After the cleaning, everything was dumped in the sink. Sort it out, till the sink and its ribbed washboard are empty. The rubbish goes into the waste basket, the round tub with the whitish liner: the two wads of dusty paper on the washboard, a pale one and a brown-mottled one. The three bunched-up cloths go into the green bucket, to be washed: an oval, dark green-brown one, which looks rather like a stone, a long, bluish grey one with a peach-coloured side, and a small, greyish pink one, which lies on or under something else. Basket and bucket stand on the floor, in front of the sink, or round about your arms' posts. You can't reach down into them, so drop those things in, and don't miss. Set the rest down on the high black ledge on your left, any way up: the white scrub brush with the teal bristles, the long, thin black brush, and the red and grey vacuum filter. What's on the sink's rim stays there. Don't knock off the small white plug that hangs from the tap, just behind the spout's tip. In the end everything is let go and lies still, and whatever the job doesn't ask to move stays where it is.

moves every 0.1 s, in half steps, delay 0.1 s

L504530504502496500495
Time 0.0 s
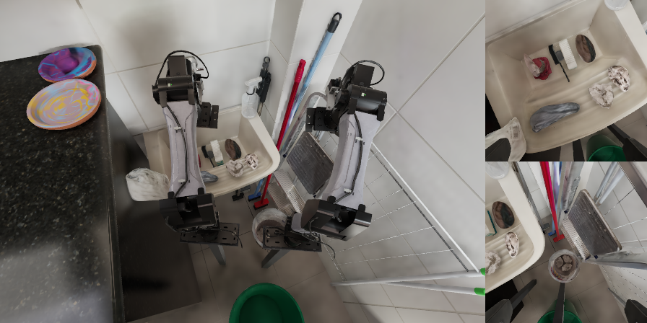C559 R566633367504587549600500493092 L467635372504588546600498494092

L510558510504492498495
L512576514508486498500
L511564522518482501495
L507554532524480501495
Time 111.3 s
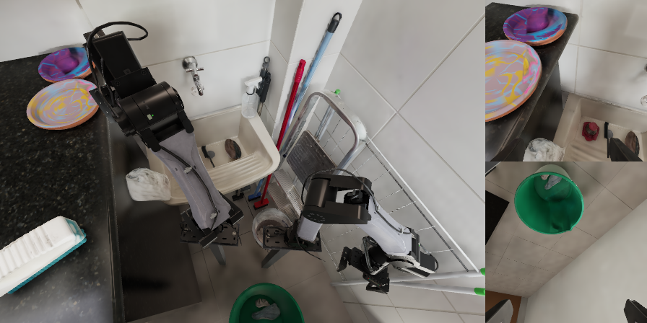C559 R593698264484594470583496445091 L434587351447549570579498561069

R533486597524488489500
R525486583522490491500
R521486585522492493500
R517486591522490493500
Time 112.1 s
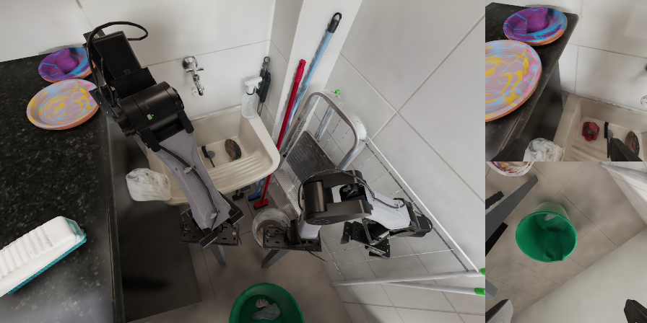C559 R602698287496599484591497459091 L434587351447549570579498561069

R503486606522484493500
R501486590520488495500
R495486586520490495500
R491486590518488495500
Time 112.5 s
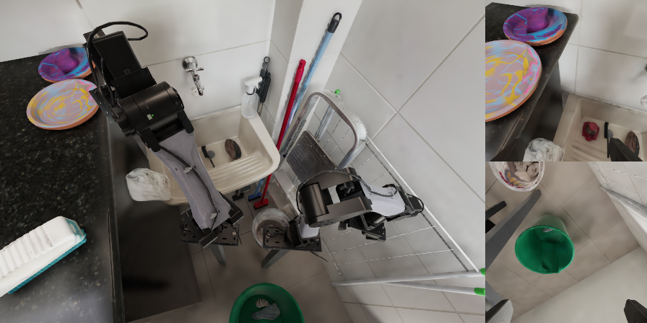C559 R602697300499600490595498468091 L434587351447549570579498561069

R487486604520484493500
R477488605520484493500
R471490601520486493500
R465494599518486493500
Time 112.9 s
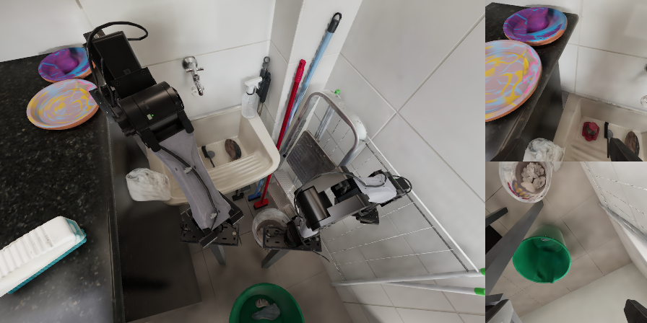C559 R600696314502600495598497479091 L434587351447549570579498561069

R455498593518488495500
R447502588516488499500
R443500586518490499500
R439500584518492499500
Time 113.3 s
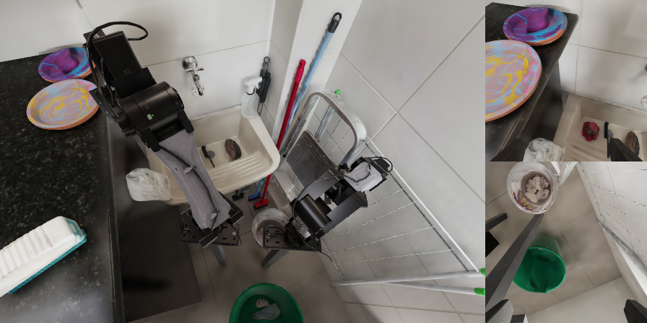C559 R593696327505600500599495491091 L434587351447549570579498561069

R435500582518494499500
R433502580518496501500
R431502578518498501500
R430502574518500503500
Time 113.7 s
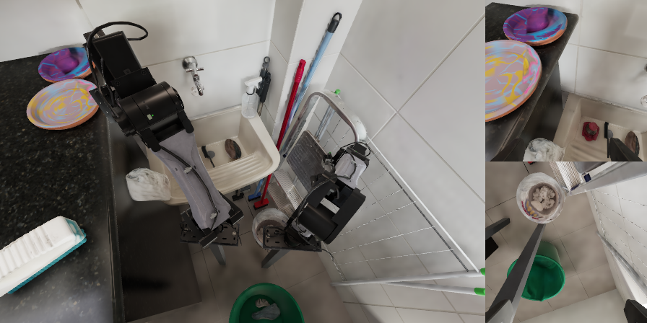C559 R583696338506600505600494500091 L434587351447549570579498561069

R430502574516500503500
R428502572516500503500
R426502572516500503500
R428504572514500504500
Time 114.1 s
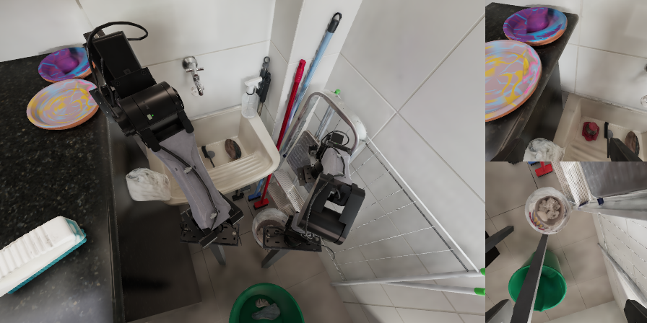C559 R572696348506599510600493505091 L434587351447549570579498561069

R430504574514500504500
R431502578514500502500
R433494586518500501500
R431490592520500501500
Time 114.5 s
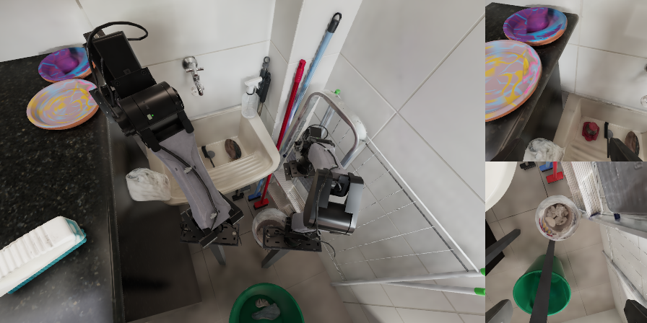C559 R560698356504599512599495510091 L434587351447549570579498561069

R433490590520500501500
R431492588520500501500
R431492588518498501500
R429492588518498501500
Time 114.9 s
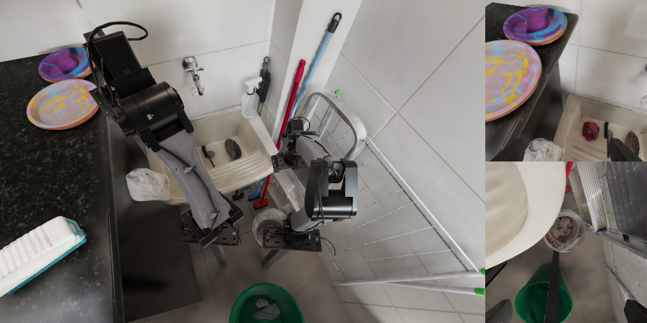C559 R549698365503599517599494514091 L434587351447549570579498561069

R429492590518498501500
R427494588518498501500
R425496588518496501500
R423498586518496503500
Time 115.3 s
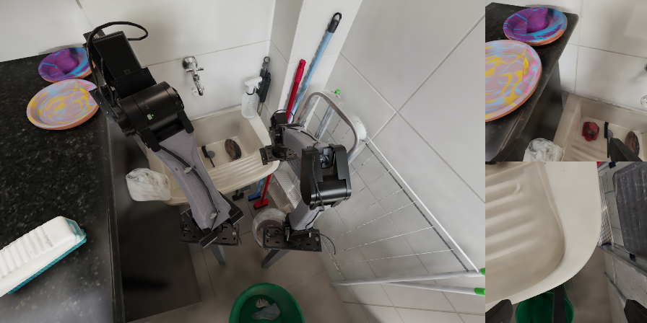C559 R538699376503598521598493518091 L434587351447549570579498561069

R423502586518496503500
R423506586518494503500
R423510586518494503500
R423518586518494503500
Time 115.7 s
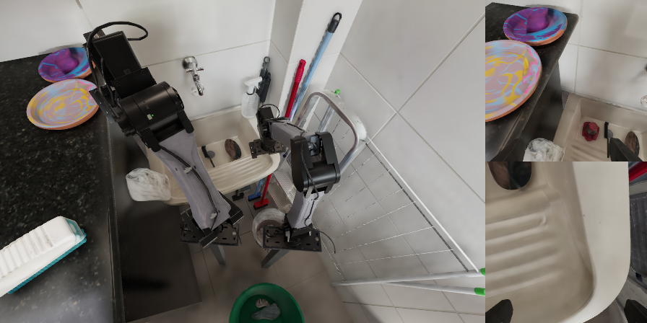C559 R528700385502597524597493523091 L434587351447549570579498561069

R423522586518494503500
R423526584518494503500
R425532584518494503500
R427536582518494503500
